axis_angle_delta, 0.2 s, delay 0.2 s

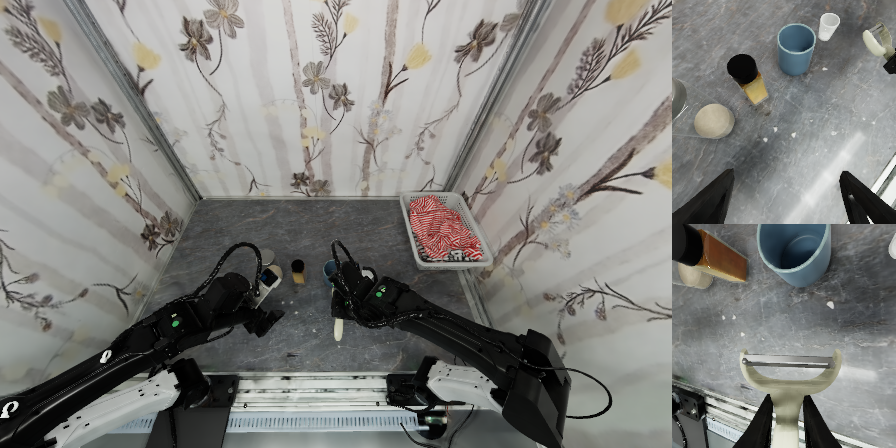R 185 -79 129, 26 32 -91, 1 -94 -33, 22. L 189 117 153, 46 -47 -76, -71 -70 1, 88. Camera -58 -59 804, 63 -1 -77, -1 -100 1

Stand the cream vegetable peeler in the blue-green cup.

right position: 11.7 2.3 6.3; rotation: 0.10 -0.90 0.43 41.3; gripper: 0.0
left position: 0.0 0.0 0.0; rotation: -0.08 -0.90 0.42 0.1; gripper: 8.8
